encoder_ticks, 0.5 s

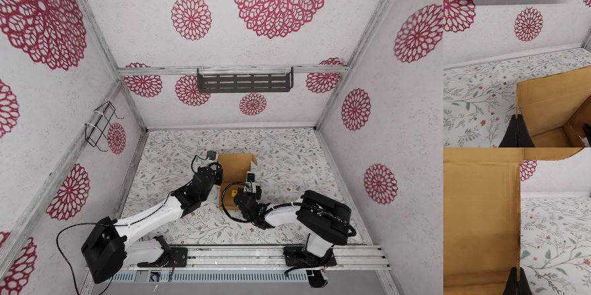R joints 60 98 34 34 64 26, 304 -75 116, 97 -11 -20, -10 -99 2, 2. L joints -46 71 43 7 -27 -11, 320 75 229, 90 -29 -31, -30 -95 0, 2. Camera -126 41 891, 63 1 -78, -1 -100 -2
2734,3165,2437,2432,2771,2347,2,1524,2861,2542,2126,1738,1925,2

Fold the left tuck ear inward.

2735,3166,2436,2440,2767,2344,0,1455,2939,2621,2053,1533,1821,0
